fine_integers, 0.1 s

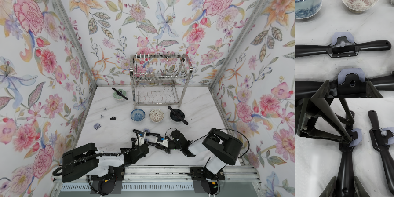R 171 -5 13, 15 84 -53, 99 -16 2, 26. L 189 90 27, 73 -32 -60, -33 -94 10, 54. Camera -113 69 887, 62 -1 -78, 0 -100 1
17056,-505,1309,-17508,-15067,-9979,2607,18891,8967,2721,25948,-3710,12563,5426

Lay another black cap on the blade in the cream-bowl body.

17146,-600,1116,-17638,-15025,-9947,0,18110,9480,4831,25922,-3688,12235,5338
